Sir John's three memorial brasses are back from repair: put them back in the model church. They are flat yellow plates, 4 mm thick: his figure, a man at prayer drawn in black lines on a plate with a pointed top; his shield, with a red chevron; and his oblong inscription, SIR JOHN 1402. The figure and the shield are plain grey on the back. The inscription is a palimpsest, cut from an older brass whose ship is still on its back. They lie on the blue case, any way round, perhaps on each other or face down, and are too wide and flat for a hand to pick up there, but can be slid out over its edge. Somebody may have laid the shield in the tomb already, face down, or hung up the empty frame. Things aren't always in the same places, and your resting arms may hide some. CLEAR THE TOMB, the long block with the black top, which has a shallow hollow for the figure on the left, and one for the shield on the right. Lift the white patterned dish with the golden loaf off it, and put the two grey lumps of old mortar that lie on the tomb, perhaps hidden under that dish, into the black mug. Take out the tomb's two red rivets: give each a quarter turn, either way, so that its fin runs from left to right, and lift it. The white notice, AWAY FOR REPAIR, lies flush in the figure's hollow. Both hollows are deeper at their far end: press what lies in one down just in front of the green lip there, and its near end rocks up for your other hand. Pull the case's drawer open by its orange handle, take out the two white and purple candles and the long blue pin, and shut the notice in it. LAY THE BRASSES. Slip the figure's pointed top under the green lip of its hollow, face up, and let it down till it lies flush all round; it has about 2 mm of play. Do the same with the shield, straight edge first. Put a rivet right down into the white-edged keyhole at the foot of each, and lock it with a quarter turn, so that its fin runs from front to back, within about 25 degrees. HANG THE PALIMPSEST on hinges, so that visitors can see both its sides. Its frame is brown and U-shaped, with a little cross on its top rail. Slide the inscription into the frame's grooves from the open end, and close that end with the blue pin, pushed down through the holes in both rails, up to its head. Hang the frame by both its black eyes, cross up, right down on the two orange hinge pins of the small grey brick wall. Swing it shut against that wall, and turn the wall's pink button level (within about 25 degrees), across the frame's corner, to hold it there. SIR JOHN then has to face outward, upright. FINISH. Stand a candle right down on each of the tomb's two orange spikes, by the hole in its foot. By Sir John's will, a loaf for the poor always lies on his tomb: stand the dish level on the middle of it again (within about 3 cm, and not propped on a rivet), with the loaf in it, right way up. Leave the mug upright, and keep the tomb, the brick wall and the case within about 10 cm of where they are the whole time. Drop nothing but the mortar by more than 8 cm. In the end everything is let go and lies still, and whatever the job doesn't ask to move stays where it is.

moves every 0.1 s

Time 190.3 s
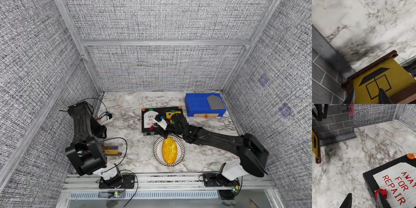C551 R498674349416543533537503593034 L424681333518598492585481452031

R572531540490526489500 L505497499501505496500
R573533536489525490500 L504497499501503497500
R574534534489525490500 L504497499500501497500
R574535531488525491500 L503498499
R575535528488525492500 L503498500
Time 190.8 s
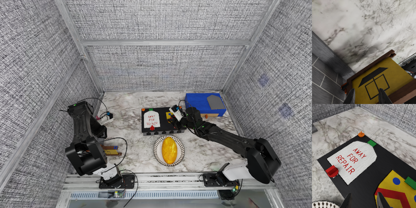C551 R525676366432549555565504576034 L425680333520598492583479449031

R575538524488525492500
R576539522488525493500
R576540519488524493500
R576541517488524494500
R575542514488524495500
